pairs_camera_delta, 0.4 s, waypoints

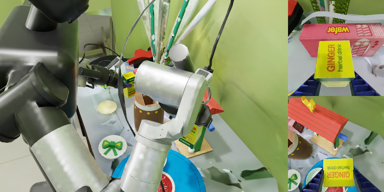R 147 62 676, 36 22 90, 80 43 -43, 54. L -79 -69 1172, 71 8 70, 55 56 -62, 47. Camera 851, 0 -75 -67

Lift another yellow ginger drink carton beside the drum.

R: position x=-50 y=-95 z=+91 rotation rx=+1.2 ry=-22.6 rz=-15.9 grip=-41 | L: position x=+0 y=+0 z=+0 grip=-46
